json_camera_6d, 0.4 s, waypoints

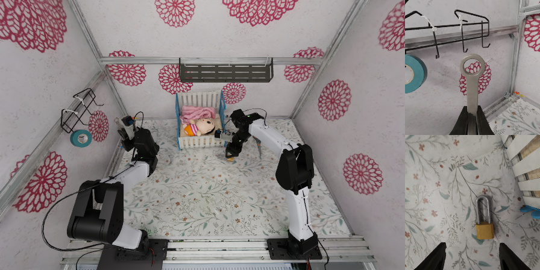R 138 84 841, -32 60 73, 31 -66 68, 65. L -355 -17 703, -85 -42 32, 53 -58 63, 11. Camera 804, -1 -64 -77
{"right": {"position": [0.138, 0.084, 0.841], "rotation": [-0.894, -0.447, -0.026, 0.312, -0.664, 0.679], "gripper": 0.065}, "left": {"position": [-0.355, -0.017, 0.703], "rotation": [0.081, -0.699, -0.711, 0.526, -0.576, 0.626], "gripper": 0.011}}

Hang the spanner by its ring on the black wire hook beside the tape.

{"right": {"position": [0.160, 0.096, 0.861], "rotation": [-0.955, -0.295, -0.010, 0.220, -0.734, 0.643], "gripper": 0.065}, "left": {"position": [-0.401, -0.015, 0.715], "rotation": [0.005, -0.674, -0.739, 0.292, -0.705, 0.646], "gripper": 0.000}}
